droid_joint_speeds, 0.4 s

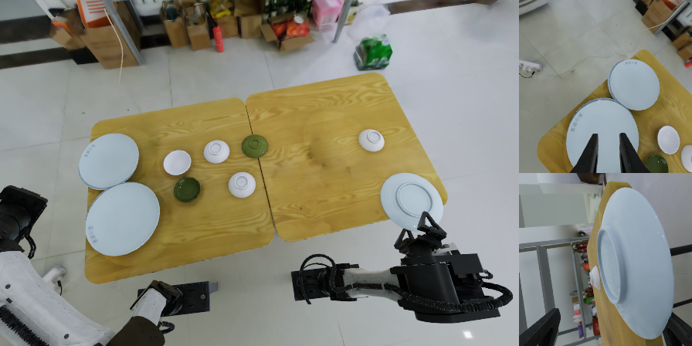R joints -93 100 22 38 -63 53, 136 -524 46, 87 -38 -30, -27 14 -95, 94. L joints 46 70 83 -60 6 -13, 235 447 295, 54 41 -73, 76 -60 23, 20. Camera 48 -29 802, 37 -4 -93, -11 -99 0

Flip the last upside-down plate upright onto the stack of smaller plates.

[0.08, 0.03, 0.00, 0.11, 0.07, 0.10, 0.00, 0.00, 0.00, 0.00, 0.00, 0.00, 0.00, 0.78]
